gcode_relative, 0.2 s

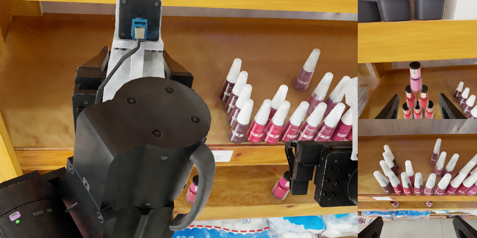R 276 -270 307, 84 2 -54, 1 -100 -1, 94. L 307 -21 425, 100 -2 -8, -3 -100 -3, 55. Camera 0 -7 704, 63 -15 -77, -10 -99 11

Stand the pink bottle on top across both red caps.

T1 G91 G1 X0.0 Y0.0 Z0.0 A0.0 B0.0 C0.0 S94.6
T2 G91 G1 X0.2 Y-0.1 Z0.4 A-0.1 B0.0 C0.2 S55.7
